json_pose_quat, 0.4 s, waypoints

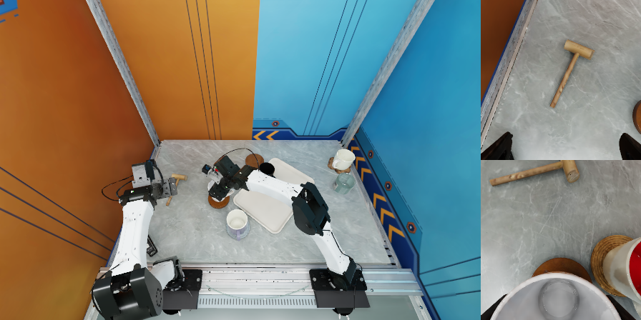R 349 171 113, 28 54 -79, 89 -45 1, 81. L 294 380 198, 60 16 -78, 25 -97 0, 92. Camera -129 57 883, 64 0 -77, 0 -100 0
{"right": {"position": [0.349, 0.171, 0.113], "rotation": [0.167, -0.805, -0.498, -0.276], "gripper": 0.081}, "left": {"position": [0.294, 0.380, 0.198], "rotation": [0.044, -0.936, -0.119, -0.328], "gripper": 0.092}}

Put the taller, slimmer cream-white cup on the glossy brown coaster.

{"right": {"position": [0.355, 0.176, 0.095], "rotation": [0.168, -0.806, -0.496, -0.275], "gripper": 0.040}}
